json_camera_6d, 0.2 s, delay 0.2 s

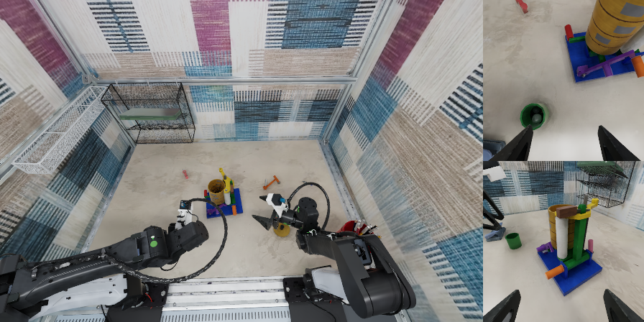R 67 179 709, -90 -22 37, 41 -70 58, 82. L -181 241 667, 3 -1 100, 100 2 -3, 66. Camera 794, -1 -62 -78
{"right": {"position": [0.067, 0.179, 0.709], "rotation": [-0.131, -0.679, -0.722, 0.409, -0.701, 0.585], "gripper": 0.082}, "left": {"position": [-0.181, 0.241, 0.667], "rotation": [0.023, -1.000, -0.008, 0.999, 0.024, -0.035], "gripper": 0.066}}

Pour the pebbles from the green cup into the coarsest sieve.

{"right": {"position": [0.067, 0.180, 0.709], "rotation": [-0.131, -0.679, -0.723, 0.407, -0.702, 0.585], "gripper": 0.082}, "left": {"position": [-0.210, 0.289, 0.678], "rotation": [-0.240, -0.965, -0.102, 0.951, -0.255, 0.175], "gripper": 0.066}}
